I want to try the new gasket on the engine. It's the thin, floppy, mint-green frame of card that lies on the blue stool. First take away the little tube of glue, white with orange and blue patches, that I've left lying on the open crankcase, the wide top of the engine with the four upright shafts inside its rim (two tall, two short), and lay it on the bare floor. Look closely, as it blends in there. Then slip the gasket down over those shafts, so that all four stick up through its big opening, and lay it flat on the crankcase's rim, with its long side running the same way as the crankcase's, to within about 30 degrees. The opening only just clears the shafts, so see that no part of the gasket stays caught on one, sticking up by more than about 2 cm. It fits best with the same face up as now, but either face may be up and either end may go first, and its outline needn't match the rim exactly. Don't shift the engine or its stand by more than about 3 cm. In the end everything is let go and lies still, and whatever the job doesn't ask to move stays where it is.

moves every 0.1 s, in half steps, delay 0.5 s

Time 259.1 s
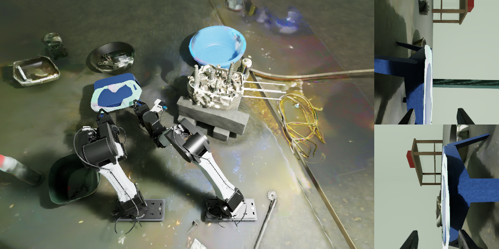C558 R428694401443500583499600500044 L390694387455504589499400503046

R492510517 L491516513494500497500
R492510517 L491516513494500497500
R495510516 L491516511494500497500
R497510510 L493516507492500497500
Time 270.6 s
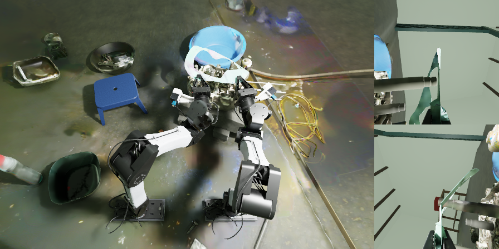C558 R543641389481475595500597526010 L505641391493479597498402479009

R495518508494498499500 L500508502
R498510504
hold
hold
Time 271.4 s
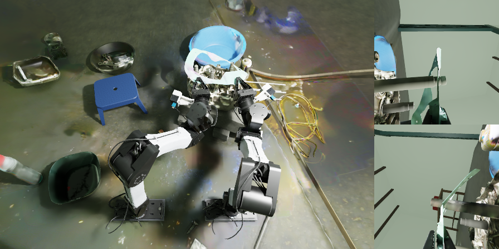C558 R543643390480477595500597523010 L505645391493481598501402481009

R498496500
R498496498
R500508500 L500512500
R500520500 L502524502
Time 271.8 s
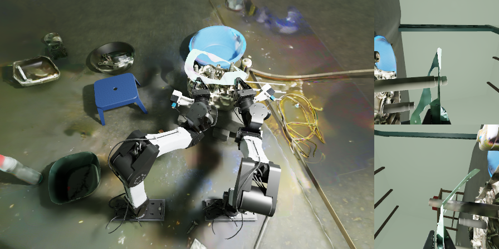C558 R543644390480478595500597523010 L505645391493481598501402481009

R502532502 L502534504
R503538506500500500500 L503532506
R503534508496500500500 L503532506496500498500
R505534506492500501500 L503534508490502499500
R505550506480500502500 L503548506480502502500
R505560506472500502500 L503558506471500506500
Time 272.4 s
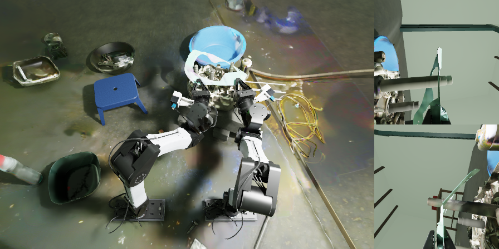C558 R543645390480478595500597522010 L505647391493482598501402482009

R503560506472500502500 L503554506471500510500
R501564506466500503500 L502556504467500513500
R504560504466502503500 L502550502467500511500
R504554502466502501500 L502544500467500511500
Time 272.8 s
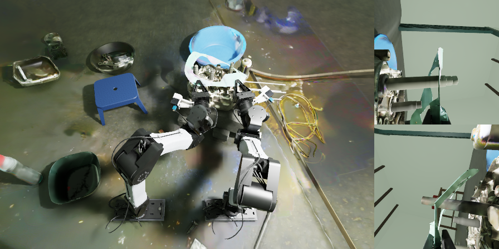C558 R543647390479477595500597523010 L505649392493481598497402481009

R506540503474502502500 L502528500475500508500
R506528501476502500500 L502520498477502506500
R506520501478502500500 L500512496480502502500
R504512500480502500500 L501504494480502500500
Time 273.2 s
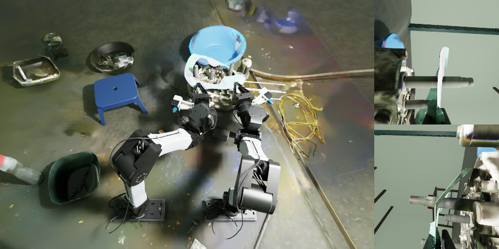C558 R542652390478486597500599514010 L505655392493491599497400491009

R504502500486502499500 L500488496488502497500
R504492500494502499500 L500476496494502497500
R504490500 L500476496
R504488500 L500476496
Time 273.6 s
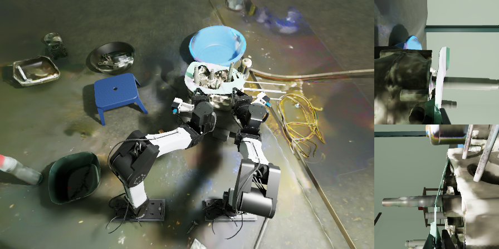C558 R542660390478502598499600498010 L505664392493507599502400507009

R504488500 L500476496
R504488500 L500476496
R504488500 L502478498
R504488500 L502478498
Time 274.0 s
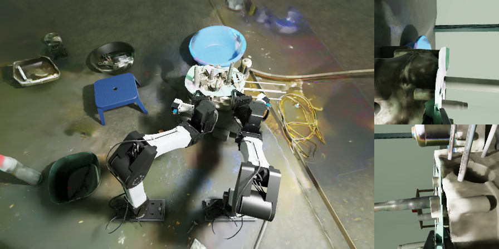C558 R542662390479508597499600492010 L505665392493512599503401513009

R502488500 L502478500504500494500
R500488500 L502480500506500495500
R500490500 L502482500506500495500
R502492500 L502486500504500496500
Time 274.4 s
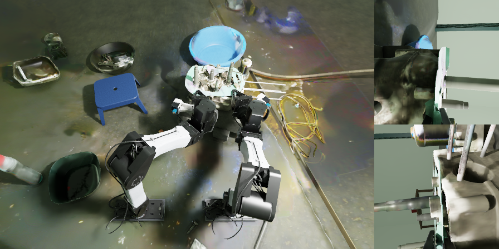C558 R542662390479509597499600491010 L505665392493514599503401514009

R502496500 L502488500
L502490500
L500492500
L500496500
